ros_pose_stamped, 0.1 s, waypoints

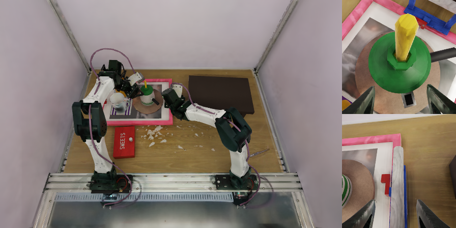R 431 2 117, 82 7 -57, 1 -99 -12, 35. L 454 188 142, 30 -57 -76, -85 -52 6, 45. Camera -173 16 950, 51 0 -86, 0 -100 0
right_pose: {position: {x: 0.4307, y: 0.0018, z: 0.1165}, orientation: {x: -0.887, y: 0.024, z: -0.459, w: 0.054}}
right_gripper: {position: 0.0354}
left_pose: {position: {x: 0.4542, y: 0.1877, z: 0.1418}, orientation: {x: 0.824, y: -0.449, z: 0.288, w: 0.191}}
left_gripper: {position: 0.0454}

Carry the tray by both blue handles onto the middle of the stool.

right_pose: {position: {x: 0.4305, y: 0.0014, z: 0.1162}, orientation: {x: -0.886, y: 0.026, z: -0.459, w: 0.057}}
right_gripper: {position: 0.0356}
left_pose: {position: {x: 0.4538, y: 0.1968, z: 0.1970}, orientation: {x: 0.806, y: -0.460, z: 0.324, w: 0.186}}
left_gripper: {position: 0.0459}
